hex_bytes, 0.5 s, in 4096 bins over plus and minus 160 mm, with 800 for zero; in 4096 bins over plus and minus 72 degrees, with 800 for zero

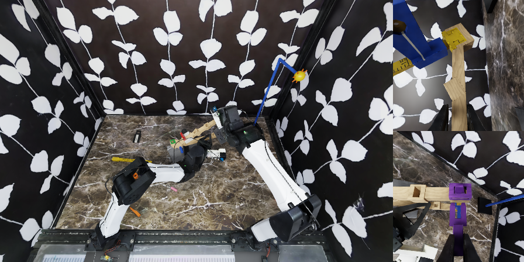R 129 587 504, 0 65 76, 84 -41 35, 11. L 70 725 551, 39 8 92, -9 99 -4, 22. Camera 892, 1 77 64, 100 -1 0

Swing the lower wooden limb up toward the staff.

800800800800800800FFF8068287FC800800800C76
